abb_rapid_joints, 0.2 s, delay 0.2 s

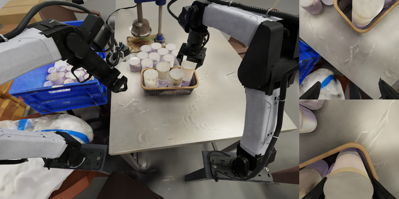R joints 24 123 114 -76 6 44, 407 -138 125, 12 -5 -99, -35 -94 0, 65. L joints -27 75 65 -60 4 10, 250 160 173, 29 -22 -93, -62 -79 0, 91. Camera -80 -1 562, 55 6 -83, 6 -100 -3
T_ROB_R: MoveAbsJ [23.7,123.3,113.8,-75.8,5.8,43.9], vmax, fine, tool0;
T_ROB_R: g_MoveTo 65.4;
T_ROB_L: MoveAbsJ [-27.3,74.6,65.3,-60.1,4.1,10.3], vmax, fine, tool0;
T_ROB_L: g_MoveTo 91.5;

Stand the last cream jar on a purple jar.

T_ROB_R: MoveAbsJ [23.7,123.3,112.3,-74.3,5.8,44.0], vmax, fine, tool0;
T_ROB_R: g_MoveTo 48.3;
T_ROB_L: g_MoveTo 91.8;
